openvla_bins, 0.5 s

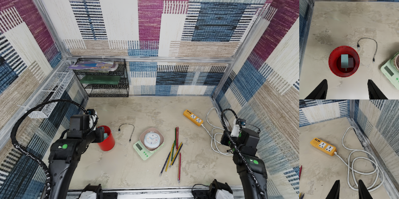R 427 184 707, 25 -22 94, 95 25 -19, 29. L -266 160 656, -4 2 100, 100 -1 4, 59. Camera 872, 2 -67 -74

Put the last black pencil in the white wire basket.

done
